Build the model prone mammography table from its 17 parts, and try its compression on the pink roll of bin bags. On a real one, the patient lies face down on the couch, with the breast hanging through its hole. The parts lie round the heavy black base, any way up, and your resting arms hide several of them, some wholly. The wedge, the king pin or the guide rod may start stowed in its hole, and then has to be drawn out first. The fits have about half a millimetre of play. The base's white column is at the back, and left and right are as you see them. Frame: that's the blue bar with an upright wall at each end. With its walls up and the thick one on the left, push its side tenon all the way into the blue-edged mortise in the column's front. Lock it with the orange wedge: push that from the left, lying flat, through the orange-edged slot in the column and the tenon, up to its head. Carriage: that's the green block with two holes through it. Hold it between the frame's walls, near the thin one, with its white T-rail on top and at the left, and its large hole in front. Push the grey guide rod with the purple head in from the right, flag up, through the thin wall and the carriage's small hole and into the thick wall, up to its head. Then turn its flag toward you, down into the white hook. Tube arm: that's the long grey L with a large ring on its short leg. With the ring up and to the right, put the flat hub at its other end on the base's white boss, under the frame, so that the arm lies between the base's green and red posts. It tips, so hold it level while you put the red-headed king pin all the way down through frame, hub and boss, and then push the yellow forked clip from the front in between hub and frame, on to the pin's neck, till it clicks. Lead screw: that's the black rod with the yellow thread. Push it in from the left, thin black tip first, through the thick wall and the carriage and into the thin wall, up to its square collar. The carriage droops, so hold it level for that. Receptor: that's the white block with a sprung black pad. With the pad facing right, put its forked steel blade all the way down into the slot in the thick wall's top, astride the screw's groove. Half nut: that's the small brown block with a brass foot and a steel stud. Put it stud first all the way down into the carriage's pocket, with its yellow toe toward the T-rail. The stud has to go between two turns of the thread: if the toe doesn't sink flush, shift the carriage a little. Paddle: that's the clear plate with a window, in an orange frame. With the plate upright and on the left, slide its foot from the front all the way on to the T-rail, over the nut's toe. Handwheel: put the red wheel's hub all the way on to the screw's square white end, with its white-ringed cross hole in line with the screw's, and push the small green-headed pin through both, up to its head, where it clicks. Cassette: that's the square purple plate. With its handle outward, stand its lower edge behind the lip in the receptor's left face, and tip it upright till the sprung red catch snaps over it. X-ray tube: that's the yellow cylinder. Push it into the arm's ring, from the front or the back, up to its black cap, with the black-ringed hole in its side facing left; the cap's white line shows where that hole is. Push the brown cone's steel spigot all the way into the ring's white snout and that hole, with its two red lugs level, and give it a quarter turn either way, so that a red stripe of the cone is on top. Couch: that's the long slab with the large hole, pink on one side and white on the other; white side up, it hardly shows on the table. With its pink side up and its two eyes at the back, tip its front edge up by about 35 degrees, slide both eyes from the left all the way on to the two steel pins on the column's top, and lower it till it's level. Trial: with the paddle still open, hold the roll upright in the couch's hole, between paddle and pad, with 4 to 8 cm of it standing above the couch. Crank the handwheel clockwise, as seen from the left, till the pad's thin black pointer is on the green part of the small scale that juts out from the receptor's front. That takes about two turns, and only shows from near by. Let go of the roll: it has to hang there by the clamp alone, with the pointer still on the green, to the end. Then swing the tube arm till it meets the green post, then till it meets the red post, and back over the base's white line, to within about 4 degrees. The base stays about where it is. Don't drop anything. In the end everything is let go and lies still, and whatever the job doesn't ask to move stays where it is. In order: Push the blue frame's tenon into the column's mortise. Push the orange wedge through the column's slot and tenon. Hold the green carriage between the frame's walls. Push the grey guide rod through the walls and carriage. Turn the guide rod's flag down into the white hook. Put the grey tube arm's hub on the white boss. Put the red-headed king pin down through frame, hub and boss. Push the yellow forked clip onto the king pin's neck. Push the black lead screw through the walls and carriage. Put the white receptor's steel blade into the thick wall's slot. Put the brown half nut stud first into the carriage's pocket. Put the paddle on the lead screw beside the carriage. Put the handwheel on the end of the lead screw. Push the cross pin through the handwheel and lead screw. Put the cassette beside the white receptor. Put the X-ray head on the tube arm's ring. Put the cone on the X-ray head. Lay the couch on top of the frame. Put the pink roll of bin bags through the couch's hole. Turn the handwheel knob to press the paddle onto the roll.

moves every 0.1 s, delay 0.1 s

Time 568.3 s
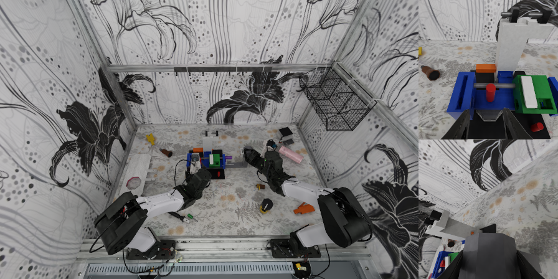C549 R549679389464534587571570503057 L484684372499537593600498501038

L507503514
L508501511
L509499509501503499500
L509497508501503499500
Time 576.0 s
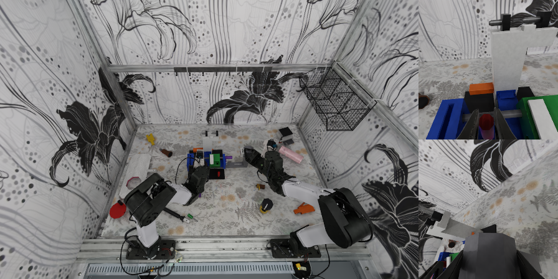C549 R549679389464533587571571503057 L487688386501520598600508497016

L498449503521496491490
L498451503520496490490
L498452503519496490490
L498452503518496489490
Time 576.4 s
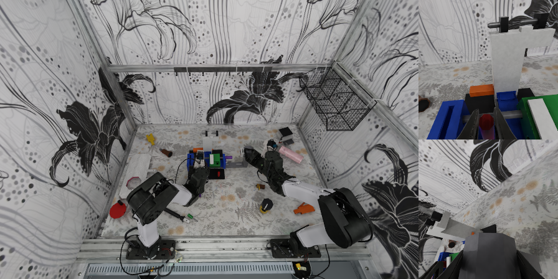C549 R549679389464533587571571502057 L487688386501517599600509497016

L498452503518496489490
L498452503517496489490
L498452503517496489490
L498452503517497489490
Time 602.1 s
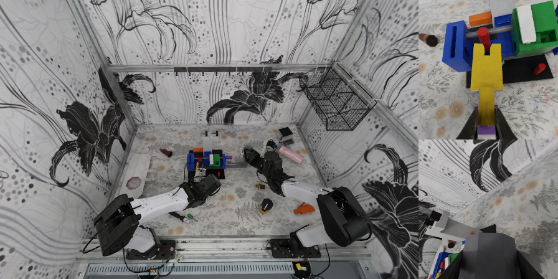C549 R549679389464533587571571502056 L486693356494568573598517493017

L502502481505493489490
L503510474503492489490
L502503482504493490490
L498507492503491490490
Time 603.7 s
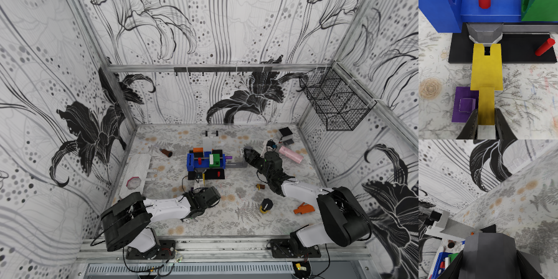C549 R549679389464533587571571502056 L487707348500572569600500501017

L498495505504499499490
L498494504504499499490
L497495503504499500490
L496495503503499500490
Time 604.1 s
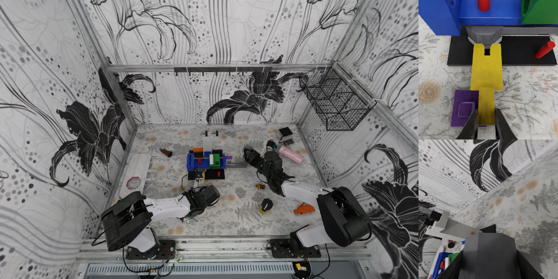C549 R549679389464533587571571502056 L488708350501572569600499500017

L496495503503498500490
L497494503503498500490
L498493503503498499490
L498494503503498499490
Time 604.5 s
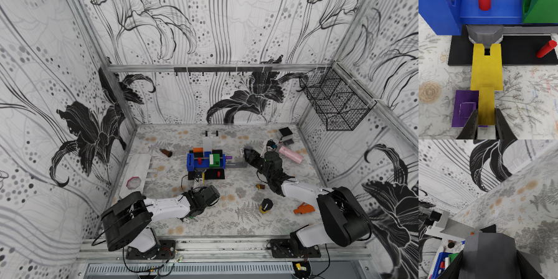C549 R549679389464533587571571502056 L487708350500572570600500500017

L499494502
L499496501
hold
hold
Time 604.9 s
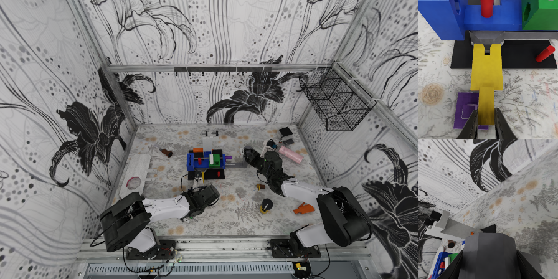C549 R549679389464533587571571502056 L487706350500570572600500501017

hold
hold
L500501501
L501502502
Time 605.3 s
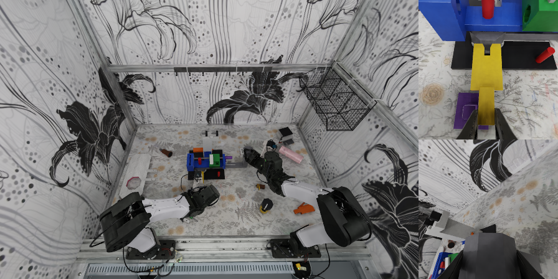C549 R549679389464533587571571502056 L487706351499570572600499502017

L501502502
L501502503
L501502503
L501502504
L501503504
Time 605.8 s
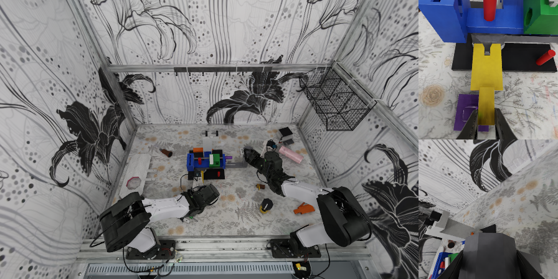C549 R549679389464533587571571502056 L486706351499569572600498503017

L502503505
L503503505
L503504504499502502490
L504504504498502502490
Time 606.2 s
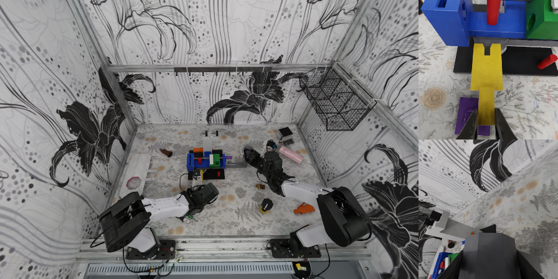C549 R549679389464533587571571502056 L486706352499569573600498504017

L504504504498502502490
L505504504498502502490
L506503504498503501490
L507503504499503501490
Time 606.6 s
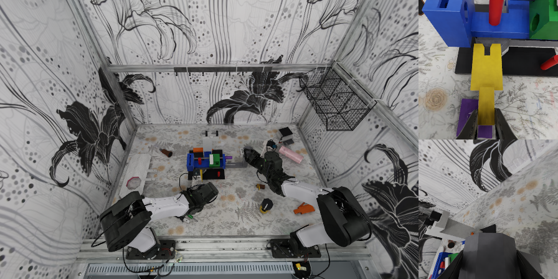C549 R549679389464533587571571502056 L485706353498569572600499504017

L507502505
L508502504498503500490
L507503503498502500490
L507503502498502500490
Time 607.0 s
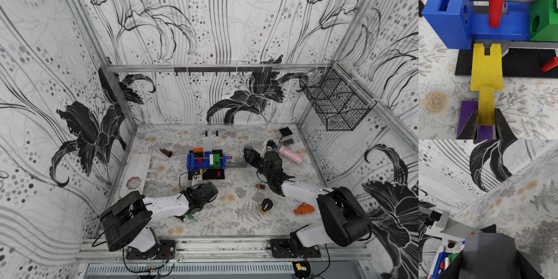C549 R549679389464533587571571502056 L485706354498569573600499504017

L508503502498503500490
L508503502498503500490
L508502501498502500490
L506501501
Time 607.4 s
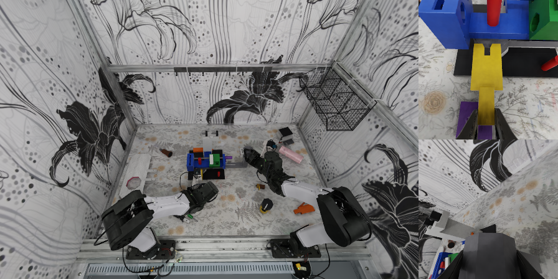C549 R549679389464533587571571502056 L486707354498569572600500503017

L503500500
hold
hold
hold
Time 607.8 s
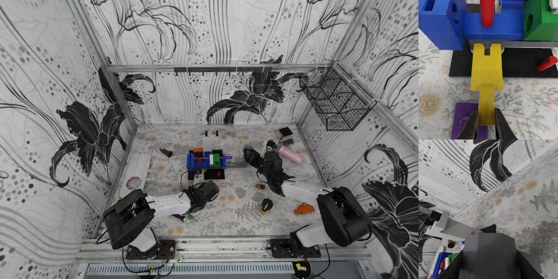C549 R549679389464533587571571503056 L487706355499570572600499502017

hold
L499501500
L499501501499501501490
L499500503
L499500504
L499501504
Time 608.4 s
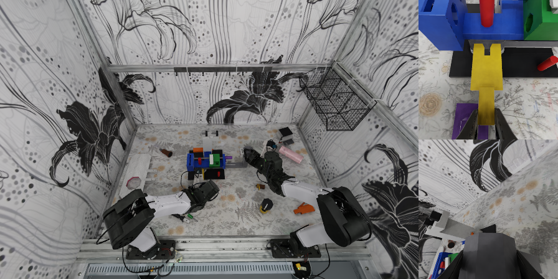C549 R549679389464533587571571503056 L487706355499570572600500502017

L500501504
L501501505
L501501505
L501501506
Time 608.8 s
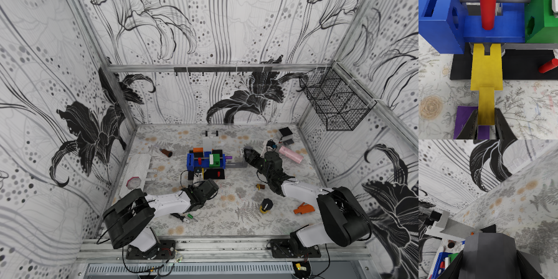C549 R549679389464533587571571503056 L486706356499570571600500501017

L501501507
L501501507
L501501507
L502501505
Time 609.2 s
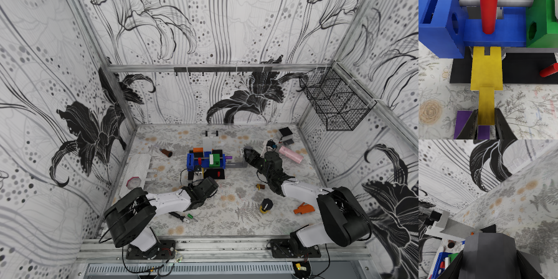C549 R549679389464533587571571503056 L486706358499570571600500502017

L501501505
L501502504
L501502504
L501502504
L501501504
L501501503
L502501503
L501502503
L501501503
L501501503
L501501502
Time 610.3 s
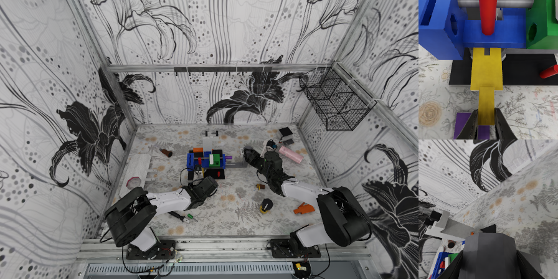C549 R549679389464533587571571503056 L486706358499570571600500501017

L501501502
L501501502
L501501502
L501501502
L501501502
L501501502
L501501501
L501501501
L501501501
L501501503
L501501504
L501501507
L500501508
L500500507
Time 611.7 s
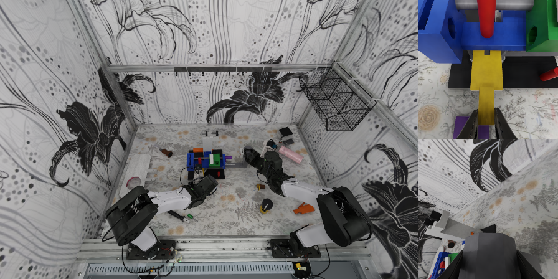C549 R549679389464533587571571502056 L487706360499570571600500501017

L500500507
L500500507
L500500508
L499500507
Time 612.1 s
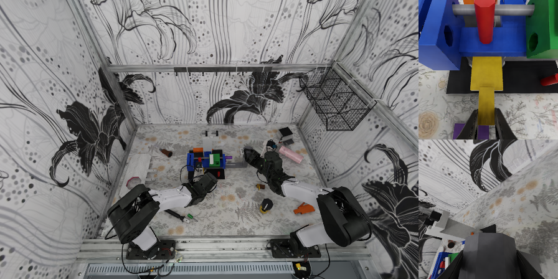C549 R549679389464533587571571502056 L487706362499571571600500500017

L500500508
L500500510
L500500511
L501498510502499499490
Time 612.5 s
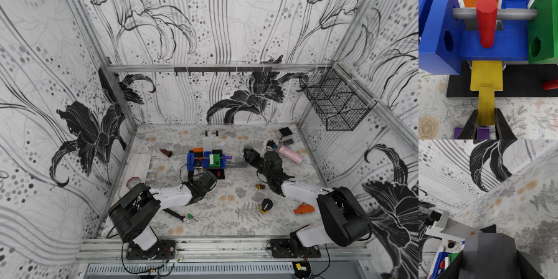C549 R549679389464533587571571502056 L486706364499571571600500501017

L501497509503499498490
L501494508504498498490
L502492509505498497490
L502492509505498497490
L502492509505498497490
L502492509505498497490
L502492509505498497490
L502492509505498497490
L501492509505498497490
L502492509505498497490
L502492509505498497490
L502492509505498497490
L502492509505498497490
L502492509505498497490
L502492509505498497490
L502492509505498497490
L501496504503499498490
L500500499500500500490
L500499499500500500518
L500499499500500500518
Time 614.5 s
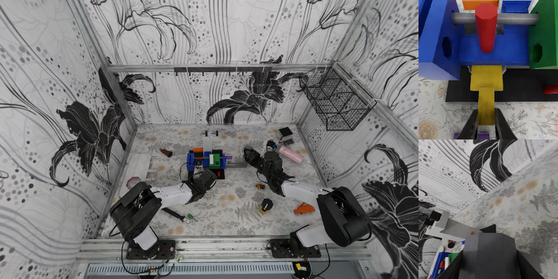C549 R549679389464533587571571502056 L486706366499571571600500501017

L500499499500500500515
L501498499
L502498498
L502498498
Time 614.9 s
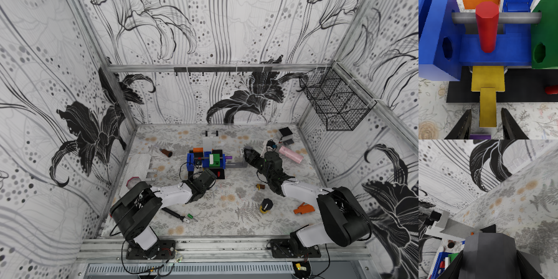C549 R549679389464533587571571502056 L486707366499571570600501501034

R500500499500500501518 L502498498
R500500499500500501518 L501498499
R500500500500500501516 L501498499
R501490505502502506500 L500498499
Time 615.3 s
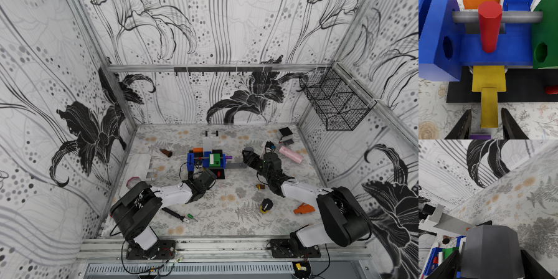C549 R549682388464536586574567503073 L486707366499571570600501501034

R501490504502503507500 L500498500
R501490504501503507500 L500498500
R505485493501502506500 L497488489499498499500
R510480481502502505500 L495478478498497498500
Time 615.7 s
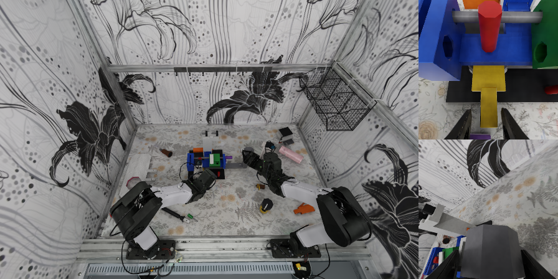C549 R548682387464536586574567503073 L486707365499571570600501501034

R503475471502499499500 L482478475493492496500
R493469468503497494500 L467485478489486495500
R481469475504494488500 L456500481484482495500
R480475481505493482500 L453510479480481495500
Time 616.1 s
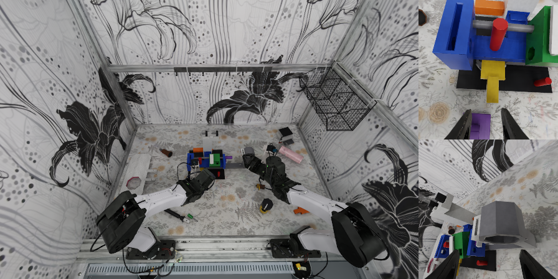C549 R546678377459539583575566506073 L483699360499574568599494508034

R483476491507494479500 L457512476479481494500
R486475494509494479500 L462509474479481492500
R488474496510493479500 L466507472480481491500
R488473497511492479500 L468505471481481491500
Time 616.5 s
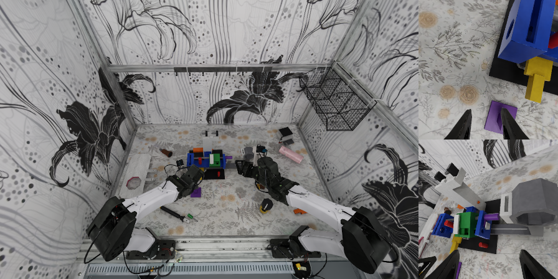C549 R537677371457547577585550517073 L469700355491585553595491530034

R488474497512491479500 L470505468481481491500
R487475497512491479500 L472504467481480491500
R487478497511491479500 L474502465482480490500
R487478497511491480500 L476501464482479490500
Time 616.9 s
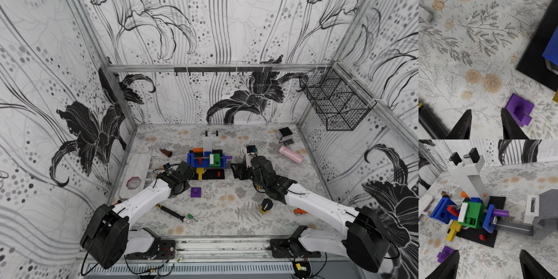C549 R531674367457552574590529532073 L460700349490592537586489551034

R488478497512490480500 L479500463482479490500
R489478497512490480500 L481500462482479491500
R494479501510494486500 L483501461482479491500
R499480505509498493500 L485500459482478491500
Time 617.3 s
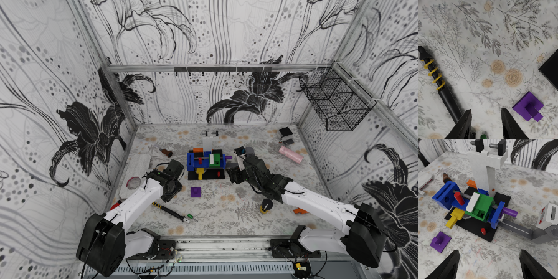C549 R526672363458557570588508546073 L453699341493597523571489569034

R503482508507502498500 L487502459482478490500
R503481509507503501500 L490503460483479491500
R502480509507503502500 L494504467486485493500
R501480509507503503500 L498510473488490495500
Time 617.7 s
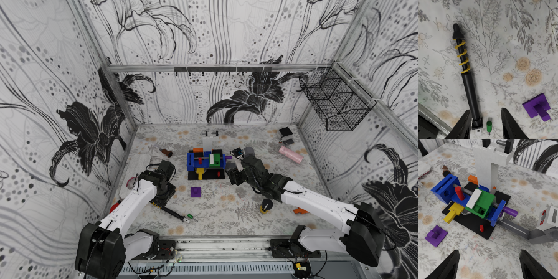C549 R526672363459559570587502549073 L449698334498599511554492584034

R500480508506503504500 L499516478490494497500
R499482507505503504500 L498519481491496498500
R499485505504502504500 L498518484493496498500
R500490503503501503500 L498516488494497498500
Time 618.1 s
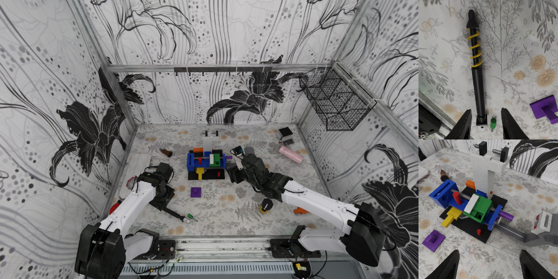C549 R526669364460556573588500548073 L449701330500600505549495587034

R500495501 L499516488494497498500
R500497500 L499516489495498499500
L499516488494498499500
R501502500 L499513489494498499500
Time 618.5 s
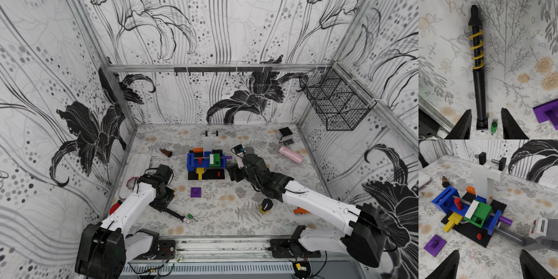C549 R526667365460553575588501547073 L449704329501600505547495588034

R501502500 L499510490495498499500
R501502499 L499509489495498499500
R500502499 L498508488494499500500
R500502499 L498508488494499500500
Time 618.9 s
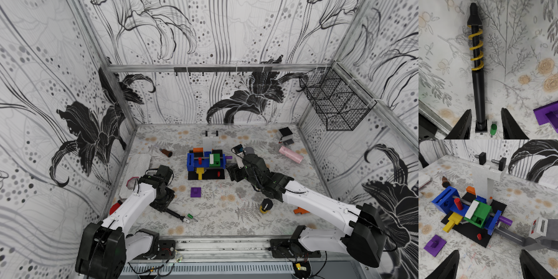C549 R526667365459553575588501547073 L449705329502600505546495588034

R500502499 L498507489494499500500
R500502499 L498507489495499500500
R500502499 L499504492496499500500
R500502499 L499502494
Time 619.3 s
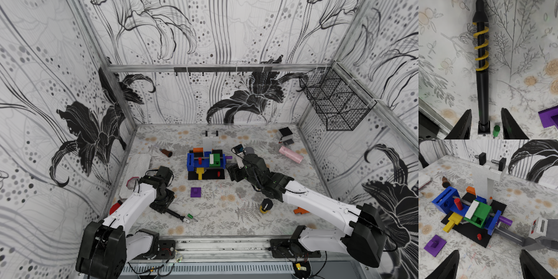C549 R526667365459553575588501547073 L448706328502600502546497589034

R500502499 L499500497
R500502499 L499500498
R500502499
R500502499
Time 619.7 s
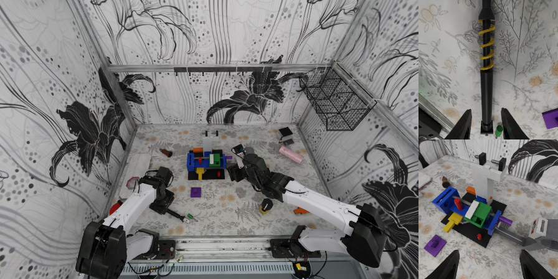C549 R526667365459553575588501547073 L448707327502600500545499589034

R501502499
R501502500
R500502499 L501509501
R500502499 L501516501
R500502499 L501518502
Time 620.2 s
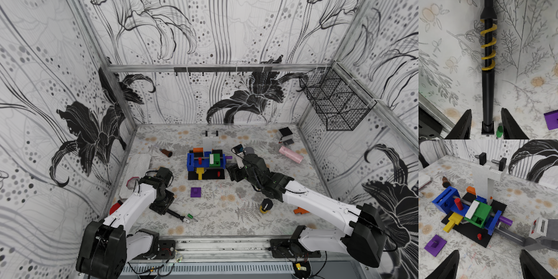C549 R525667365459553574588501547073 L448708326502600499545500589034

R501502500 L503516505
R501502500 L504512509503501499500
L504511508503501499500
L503509508503500499500
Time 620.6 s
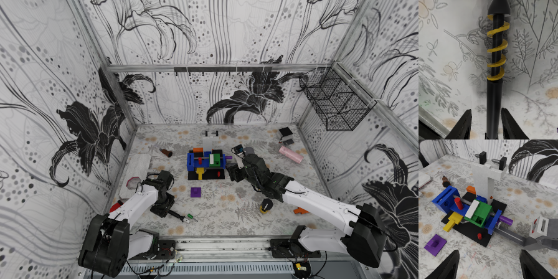C549 R525667365459553574588501547073 L448713325501600496545503589034

L503509507503501499500
L503509506503501499500
L503509506503501499500
L503508505503501499500
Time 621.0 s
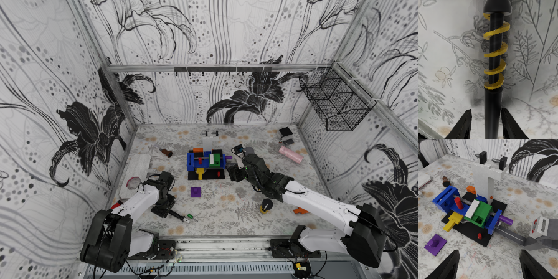C549 R525667365459553574588501548073 L448716325501600496545503589034

L503504506503501499500
L503502506503501499500
L503501506503501499466
L503500505502501500466
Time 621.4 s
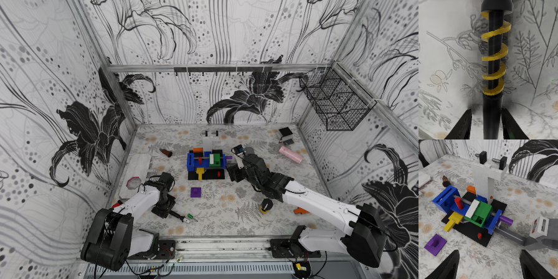C549 R525667365459553574588501548073 L448718325502600497545502589025

L503501503502501500484
L502500503502501500483
L502501503502500500483
L502501503
L501501503
L501500503
L501500503
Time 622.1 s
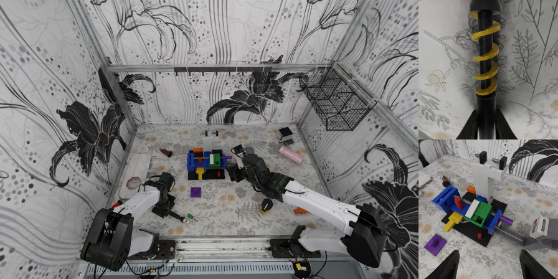C549 R525667365459553574588501548073 L448718326502600498545501589017

L501500503
L501500503
L501501503
L501501503
L501501503
L501501503
L501500503
L501500503
L501500503
L501489503501500500490
L500478502500500500490
L499461504500504500490
L498447505501508500490
L497453504500516500490
L494465500498522501490
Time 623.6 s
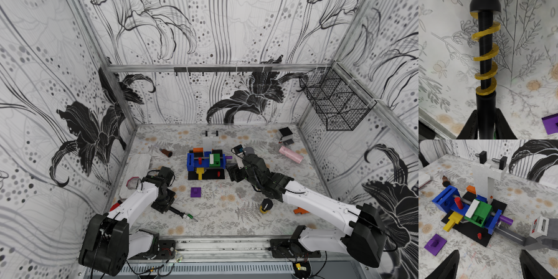C549 R526667365459553574588501548073 L449707329503600501548498588017

L492480498496526502490
L492485501497528502490
L493489506498529502490
L494491510499530501490
